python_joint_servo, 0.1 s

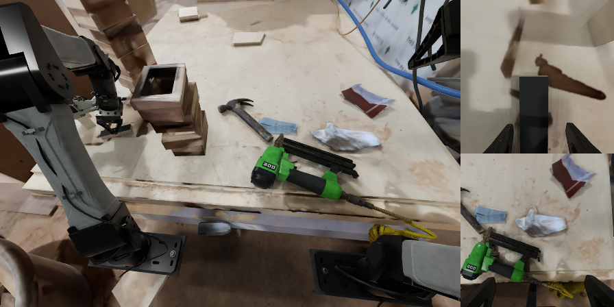R joints -13 78 98 -83 -6 -10, 280 -297 304, 45 0 -89, -2 -100 -1, 92. L joints 24 129 99 -60 -21 -89, 367 484 30, -14 32 -94, 91 41 1, 56. Camera -21 11 460, 56 9 -82, 10 -99 -5
right.servo_j([-0.223, 1.362, 1.705, -1.453, -0.098, -0.179])
right.gripper.move(0.092)
left.servo_j([0.425, 2.243, 1.732, -1.048, -0.361, -1.558])
left.gripper.move(0.056)

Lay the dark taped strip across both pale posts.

left.servo_j([0.424, 2.251, 1.691, -1.017, -0.361, -1.550])
